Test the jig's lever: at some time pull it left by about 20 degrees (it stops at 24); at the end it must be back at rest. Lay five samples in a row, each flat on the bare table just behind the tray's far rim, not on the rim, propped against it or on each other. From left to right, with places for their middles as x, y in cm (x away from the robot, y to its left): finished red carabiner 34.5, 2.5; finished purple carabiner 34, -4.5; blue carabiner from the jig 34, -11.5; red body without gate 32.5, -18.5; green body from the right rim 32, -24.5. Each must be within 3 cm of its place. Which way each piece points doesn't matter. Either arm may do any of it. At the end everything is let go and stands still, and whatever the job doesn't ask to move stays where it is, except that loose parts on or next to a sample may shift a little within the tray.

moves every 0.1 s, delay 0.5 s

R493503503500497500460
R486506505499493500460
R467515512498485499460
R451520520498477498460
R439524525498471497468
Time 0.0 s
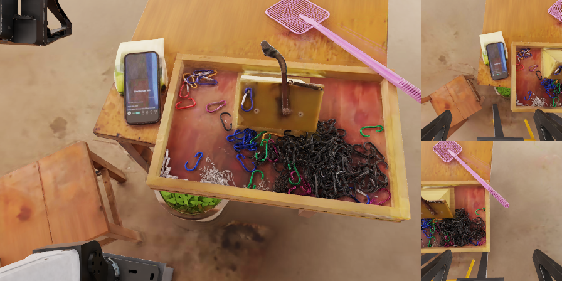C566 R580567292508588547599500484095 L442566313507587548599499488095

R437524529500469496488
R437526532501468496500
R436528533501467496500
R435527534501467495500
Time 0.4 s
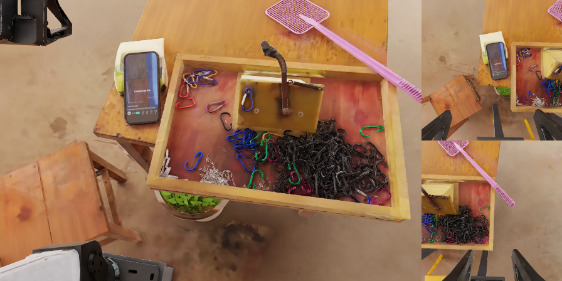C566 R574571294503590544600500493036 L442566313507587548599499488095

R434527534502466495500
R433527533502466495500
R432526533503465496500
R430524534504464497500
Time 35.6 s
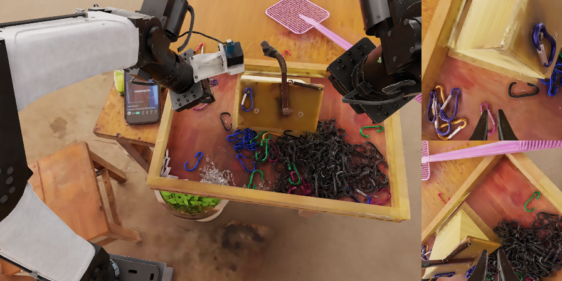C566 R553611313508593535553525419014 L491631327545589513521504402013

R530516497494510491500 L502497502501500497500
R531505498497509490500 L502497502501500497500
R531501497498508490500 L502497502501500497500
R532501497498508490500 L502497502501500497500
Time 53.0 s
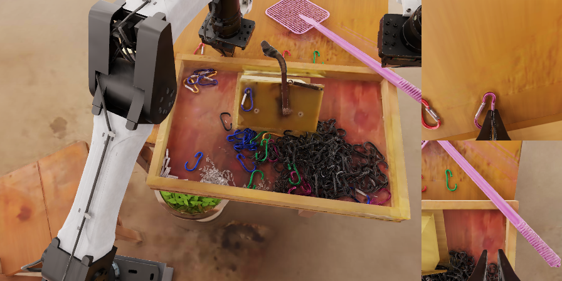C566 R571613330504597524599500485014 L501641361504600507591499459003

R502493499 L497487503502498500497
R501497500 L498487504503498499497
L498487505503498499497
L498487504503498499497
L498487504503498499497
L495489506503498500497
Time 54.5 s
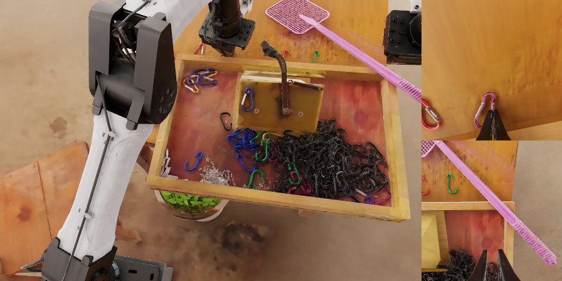C566 R572611330504596528599500484014 L501641361504600507591499459004

L493492506502497500500
L493492506502497500500
L493492506502497500500
L493492506502497500500
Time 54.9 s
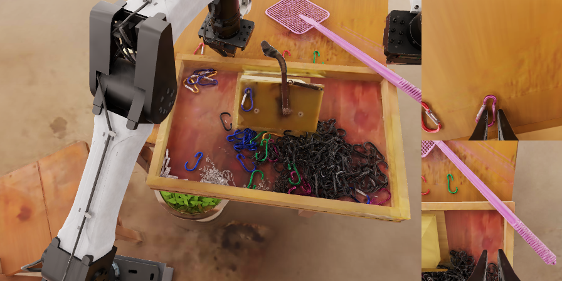C566 R572611330504596528599500484014 L501642361504600507592499460013

L493492506
L494484505503498499500
L497477504504499498500
L499456500509499495500
L499435497513498492500
L497422485519494485500
L496418476523491480500
L497432467527488476500
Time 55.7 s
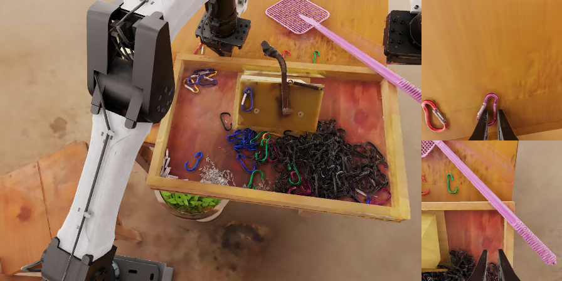C566 R572611330504596528599500484014 L499642362503600508592500462013

L503441470530486473500
L511452471533487472500
L517455471534487473500
L526457467535489474500
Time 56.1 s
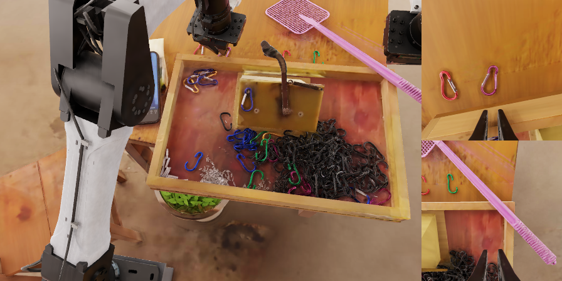C566 R572611330504596528599500484014 L495631355506599513594499465013

L530456466535489476500
L532458465535489478500
L531461464534488480500
L531467465532488482500
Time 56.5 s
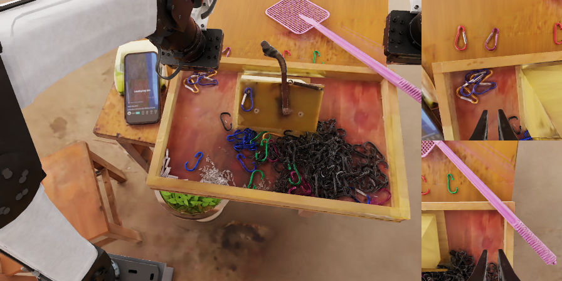C566 R572611330504596528599500484014 L490620337519592534597488478013

L530470467530487483500
L524476481526485487500
L518480493521484490500
L510490513515484495500
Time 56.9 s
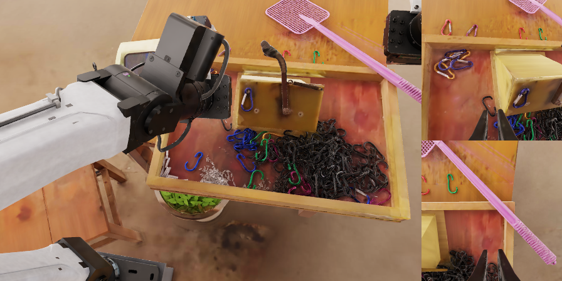C566 R572611330504596528599500484014 L497616318530576557595478479013

L505501524509485500500
L505501528506487501500
L509495527505490500500
L508489523506493498500
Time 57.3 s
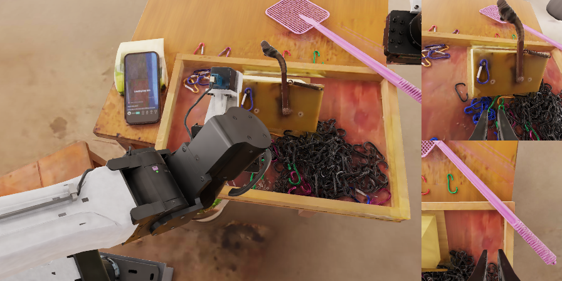C566 R572611330504596528599500484014 L508615304533559574594477476013

L506488518505495497500
L504486511505497497500
L504484509505498496500
L505483507505498495500
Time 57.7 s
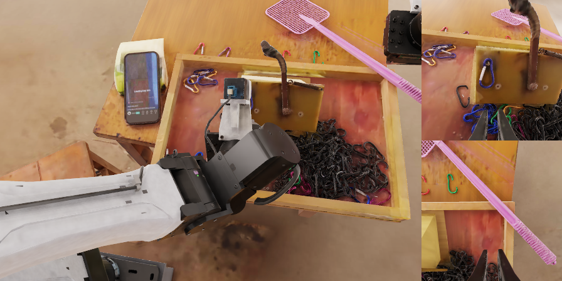C566 R572611330504596528599500484014 L509622308519558580598486487013

L505484506505498496500
L505484506505498496500
L505484506505499496500
L504485505504499496500
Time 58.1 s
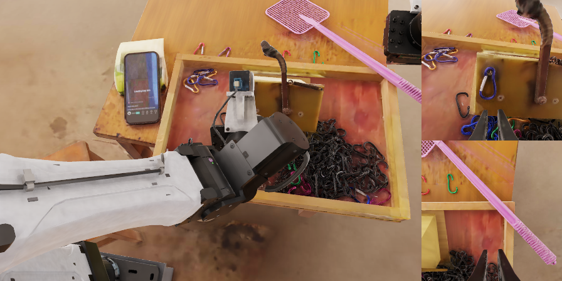C566 R572611330504596528599500484014 L510623312514558580599488491013

L504485505504499496500
L504485505504499496500
L505485505504499496500
L504485505504499496500
L504486505504499496500
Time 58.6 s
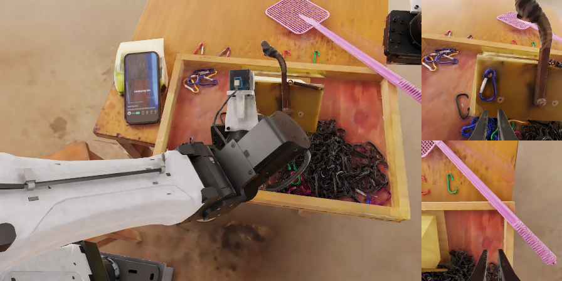C566 R572611330504596528599500484014 L510623312514557581599488492013

L503488504504499496500
L503487504504499496500
L503488504504499496500
L503488504504499496500
L503488504504499496500
L503489504503499497500
L503489503503499497500
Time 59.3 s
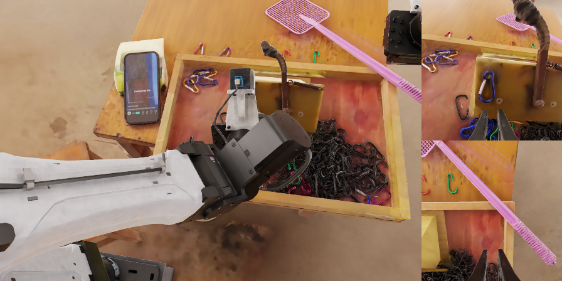C566 R572611330504596528599500484014 L510622313514557581599487492013

L503489503503499497500
L503489503503499497500
L503489503503500497500
L503489503503500497500
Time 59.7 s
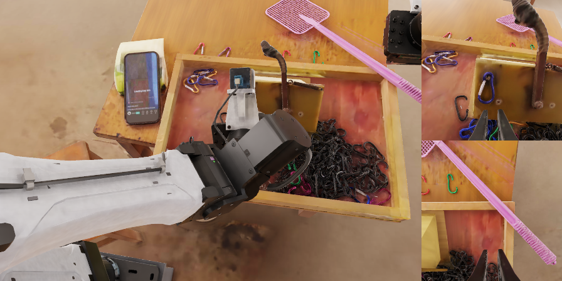C566 R572611330504596528599500484014 L510622313514556582599487492013

L503490503503500497500
L503490503503500497500
L503490503503500497500
L502490503503500497500
L502490503503500497500
L502491502503500497500
L502491502502500497500
L502491502502500498500
L501491502502500498500
L501491502502500498500
L501491502502500498500
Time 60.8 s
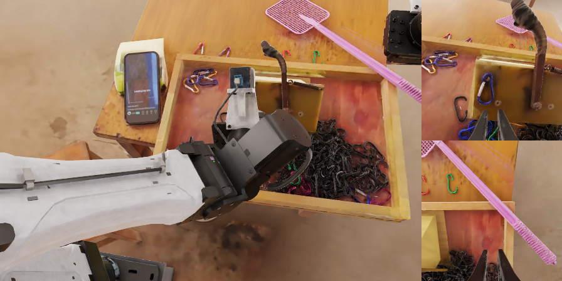C566 R572611330504596528599500484014 L510621313514555582599486492013

L501491502502500498500
L501491502502500498500
L501492502502500498500
L501493502
L501495502
L501496501
L502496501
L502502505501499501500
L502508510500498502500
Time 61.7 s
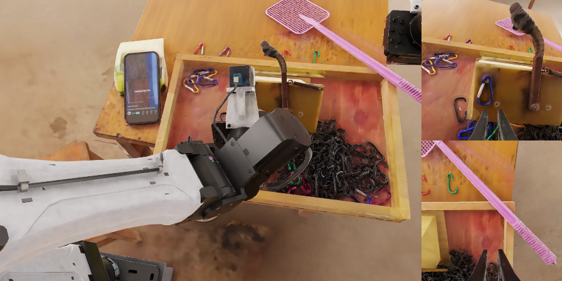C566 R572611330504596528599500484014 L510620313515555582599485492013

L502512513499497503500
L501518514498497505500
L501516511498498504500
L502513508499498504500
L502510506499499503500
L502510506
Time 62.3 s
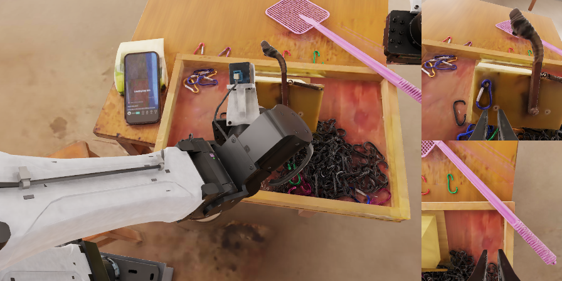C566 R572611330504596528599500484014 L511620315514554583599485493013

L501509504
L500508503
L501507502
L501507502
